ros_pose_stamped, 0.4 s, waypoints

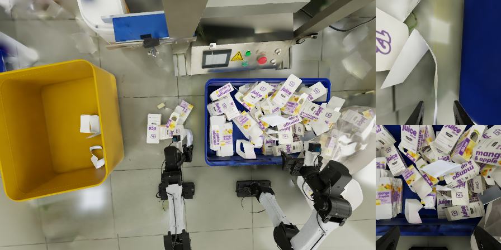R 271 -264 314, 45 1 -89, 1 -100 0, 95. L 253 156 61, 38 -48 -79, 5 -84 54, 39. Camera 476 221 1063, -11 -6 -99, 0 -100 6
right_pose: {position: {x: 0.2707, y: -0.2636, z: 0.3141}, orientation: {x: -0.973, y: -0.003, z: -0.230, w: 0.002}}
right_gripper: {position: 0.0946}
left_pose: {position: {x: 0.2526, y: 0.1561, z: 0.0611}, orientation: {x: 0.943, y: 0.080, z: 0.178, w: 0.270}}
left_gripper: {position: 0.0385}

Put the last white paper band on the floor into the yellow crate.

right_pose: {position: {x: 0.2707, y: -0.2635, z: 0.3142}, orientation: {x: -0.973, y: -0.003, z: -0.231, w: 0.003}}
left_pose: {position: {x: 0.2718, y: 0.1585, z: 0.0581}, orientation: {x: 0.939, y: 0.091, z: 0.208, w: 0.257}}
left_gripper: {position: 0.0266}
